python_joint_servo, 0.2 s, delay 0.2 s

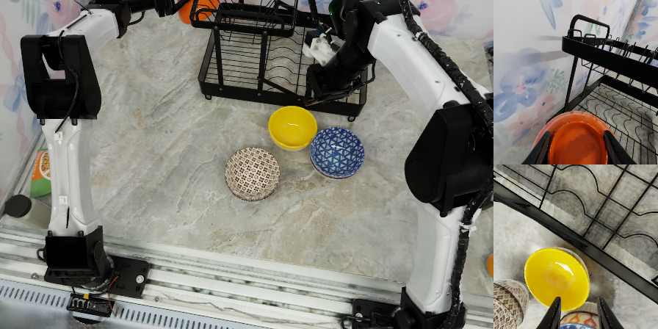R joints 23 128 119 -72 -15 -6, 417 -83 118, 3 30 -95, 50 -83 -24, 35. L joints 9 148 121 15 66 -1, 645 248 176, 53 -84 -9, -82 -54 20, 49. Camera -39 -8 718, 42 7 -91, 16 -99 0
right.servo_j([0.393, 2.231, 2.074, -1.253, -0.259, -0.104])
right.gripper.move(0.035)
left.servo_j([0.161, 2.576, 2.112, 0.262, 1.150, -0.014])
left.gripper.move(0.049)

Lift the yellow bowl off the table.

right.servo_j([0.396, 2.373, 2.270, -1.483, -0.197, -0.123])
right.gripper.move(0.036)
left.servo_j([0.159, 2.583, 2.116, 0.253, 1.162, -0.008])
left.gripper.move(0.008)
